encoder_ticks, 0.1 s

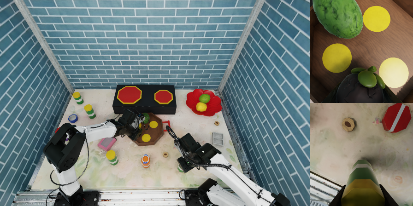R joints 34 52 37 -61 1 4, 142 -212 101, 20 13 -97, 50 -87 -1, 46. L joints -36 107 63 -16 3 3, 349 43 49, 37 -34 -86, -65 -76 2, 55. Camera -120 -52 890, 64 -2 -77, -1 -100 1
2439,2640,2473,1356,2054,2095,46,1641,3260,2768,1864,2080,2087,55

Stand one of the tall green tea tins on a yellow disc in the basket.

2440,2645,2497,1343,2060,2095,34,1641,3260,2768,1864,2080,2087,36
